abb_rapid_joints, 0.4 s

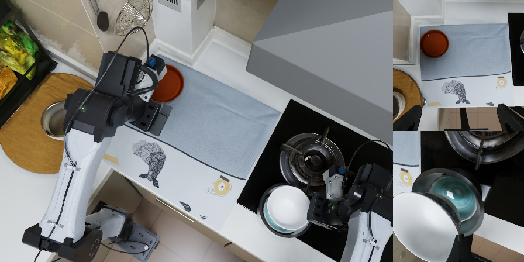R joints 0 95 82 -80 -16 -14, 284 -185 151, -5 28 -96, 23 -93 -28, 2. L joints 12 76 99 -85 7 10, 271 268 315, 48 -2 -88, -1 -100 2, 92. Camera 42 7 1055, 29 17 -94, 51 -86 0
T_ROB_R: MoveAbsJ [0.0,95.2,81.9,-79.8,-16.1,-14.4], vmax, fine, tool0;
T_ROB_R: g_MoveTo 1.7;
T_ROB_L: MoveAbsJ [12.3,76.1,98.7,-84.6,6.6,10.4], vmax, fine, tool0;
T_ROB_L: g_MoveTo 92.2;

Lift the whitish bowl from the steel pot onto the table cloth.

T_ROB_R: MoveAbsJ [0.2,93.9,83.7,-80.0,-18.6,-14.9], vmax, fine, tool0;
T_ROB_R: g_MoveTo 0.0;
